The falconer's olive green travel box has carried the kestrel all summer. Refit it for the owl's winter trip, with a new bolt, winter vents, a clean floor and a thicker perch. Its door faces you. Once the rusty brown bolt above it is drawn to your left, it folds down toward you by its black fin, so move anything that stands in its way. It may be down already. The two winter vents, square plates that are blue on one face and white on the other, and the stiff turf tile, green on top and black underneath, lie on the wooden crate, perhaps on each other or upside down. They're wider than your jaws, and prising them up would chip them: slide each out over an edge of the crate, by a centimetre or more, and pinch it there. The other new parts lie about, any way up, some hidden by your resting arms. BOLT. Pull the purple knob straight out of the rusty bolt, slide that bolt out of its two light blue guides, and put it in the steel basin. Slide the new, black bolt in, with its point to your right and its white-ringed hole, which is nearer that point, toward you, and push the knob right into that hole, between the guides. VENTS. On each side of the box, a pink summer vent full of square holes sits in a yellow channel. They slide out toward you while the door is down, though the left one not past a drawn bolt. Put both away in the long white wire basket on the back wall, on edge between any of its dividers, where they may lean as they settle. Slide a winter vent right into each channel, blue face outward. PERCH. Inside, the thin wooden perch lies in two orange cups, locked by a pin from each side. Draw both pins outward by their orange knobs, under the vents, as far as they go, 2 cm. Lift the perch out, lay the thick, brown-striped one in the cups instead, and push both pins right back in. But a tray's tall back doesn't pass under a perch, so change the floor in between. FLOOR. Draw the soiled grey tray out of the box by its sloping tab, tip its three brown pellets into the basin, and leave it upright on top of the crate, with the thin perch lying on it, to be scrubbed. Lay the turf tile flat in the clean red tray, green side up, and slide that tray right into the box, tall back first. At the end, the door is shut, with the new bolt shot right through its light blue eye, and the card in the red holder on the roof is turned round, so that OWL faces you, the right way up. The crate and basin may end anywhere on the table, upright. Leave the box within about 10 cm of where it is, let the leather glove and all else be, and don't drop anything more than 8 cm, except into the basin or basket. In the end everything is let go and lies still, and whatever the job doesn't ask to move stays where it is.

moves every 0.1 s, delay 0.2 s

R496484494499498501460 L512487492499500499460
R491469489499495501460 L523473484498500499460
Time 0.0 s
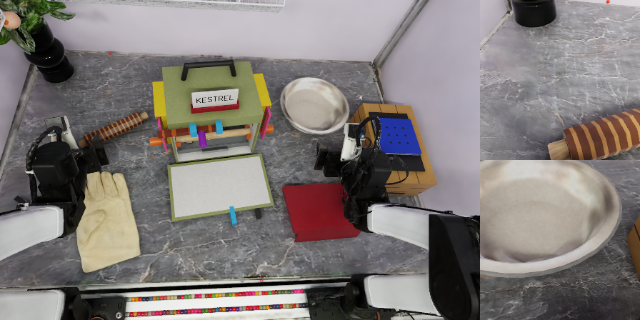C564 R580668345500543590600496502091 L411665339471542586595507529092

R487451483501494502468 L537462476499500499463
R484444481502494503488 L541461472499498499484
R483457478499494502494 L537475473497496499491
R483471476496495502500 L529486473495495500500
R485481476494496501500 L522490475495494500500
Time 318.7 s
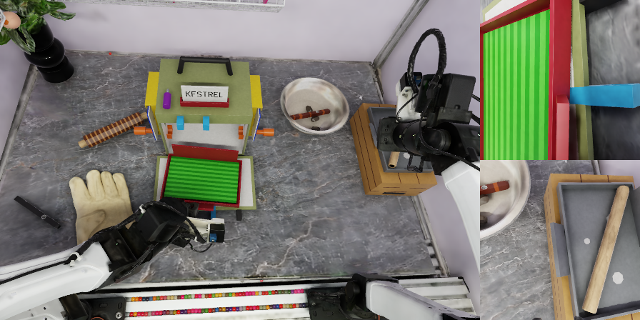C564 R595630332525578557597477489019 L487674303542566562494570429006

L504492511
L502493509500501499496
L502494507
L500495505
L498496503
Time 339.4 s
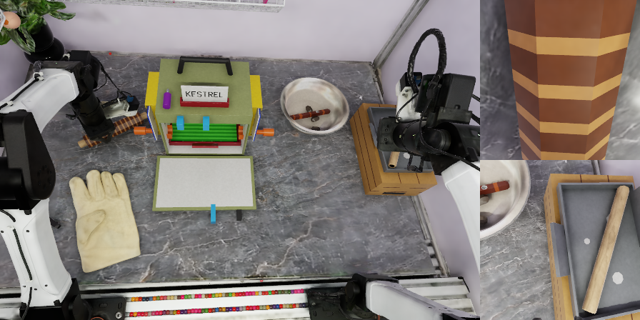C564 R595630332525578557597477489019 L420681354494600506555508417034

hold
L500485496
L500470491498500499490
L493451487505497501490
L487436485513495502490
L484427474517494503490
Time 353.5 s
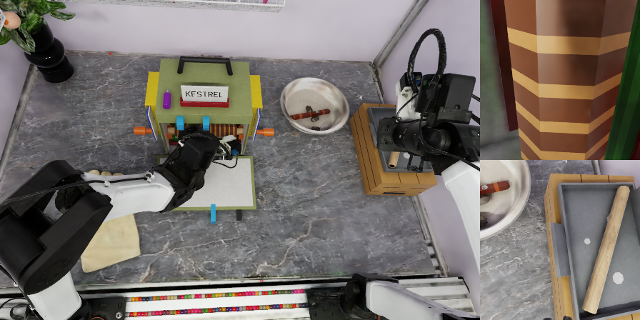C564 R595631332523579557597479490003 L483665351494543590501590457039

R462523518500492521500 L499495487501500502500
R467520516500493519500 L498495487
R465524516499493520500 L498492477500499503500
R463524518499492522500 L498491469
R469519514499493518500 L499492472
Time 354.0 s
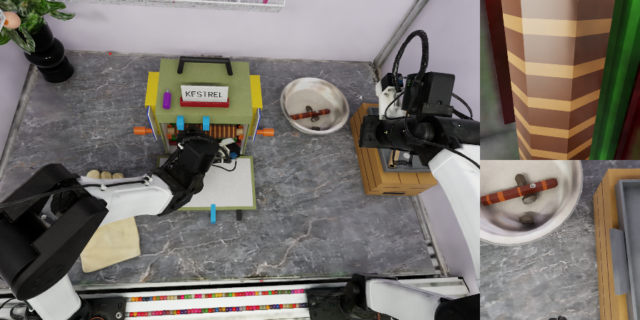C564 R585638337503583556600498497000 L482665349494544590501590456043

R468520514499493518500 L497489469500499499460
R468518513499493518500 L494484468501499495460
R468518514499493518500 L493475468503498492479
R464523515498492520500 L485466480502499485500
R459525515498491522500 L475465493498500479500
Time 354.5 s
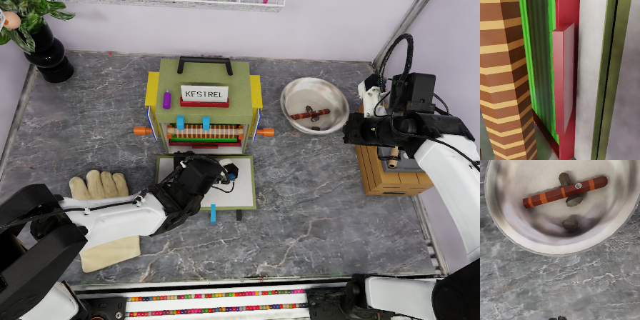C564 R575645342483583554598518504000 L481667334494550586497586449000

R465519511499492519500 L478473500498500482500
R463518511498492520500 L477477503496502480500
R461517513499492521500 L481483500494506479500
R466515511499493518500 L486487499495507482500
R463519509497492519500 L485483501496507480500
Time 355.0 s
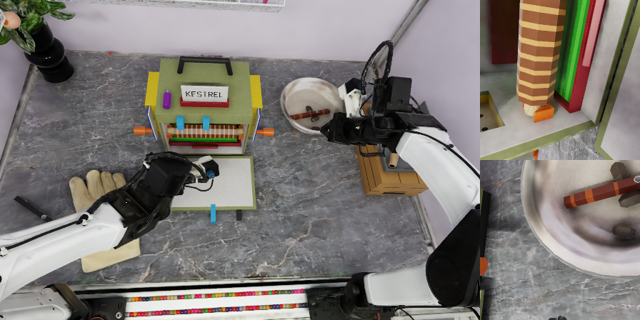C564 R565654347462579549592538511000 L470660329501556583515582445000

R461520508496492520500 L487484501496508479500
R466516507497493517500 L491486501497508482500
R463518506496492518500 L489484503497509481500
R460516506497492519500 L493485503497512479500
R464514505497493517500 L494485503499512481500
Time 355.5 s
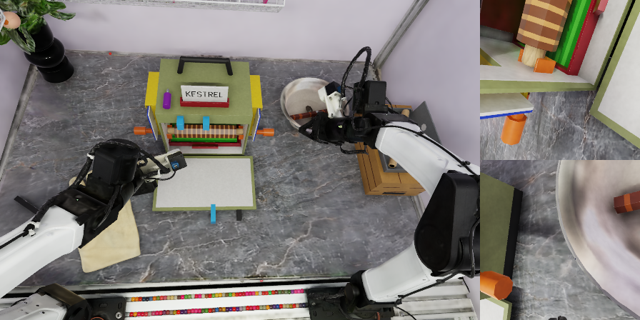C564 R553662351444572542582555515000 L458659328514564576531570436000

R473509501498495513500 L493484505500513480500
R485502499499497509500 L494484505501517478500
R491499498500498506500 L489485510500516476500
R493501497499498504500 L486488513499515475500
R494502496498498504500 L492488517499515474500
